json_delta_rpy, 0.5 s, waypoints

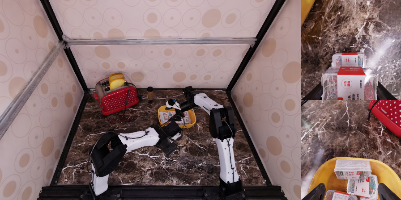R 440 -60 89, -10 81 -57, 99 13 1, 81. L 235 -40 67, 19 -27 -94, -82 -57 0, 68. Camera -123 64 895, 65 -1 -76, 0 -100 0

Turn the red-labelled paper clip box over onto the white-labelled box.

{"right": {"position": {"x": 1.8, "y": 23.4, "z": -27.5}, "rotation": {"roll": -0.2, "pitch": 1.1, "yaw": -0.3}, "grip": 0.87}, "left": {"position": {"x": 10.4, "y": -7.5, "z": -15.4}, "rotation": {"roll": -1.5, "pitch": -1.0, "yaw": 0.0}, "grip": 0.60}}
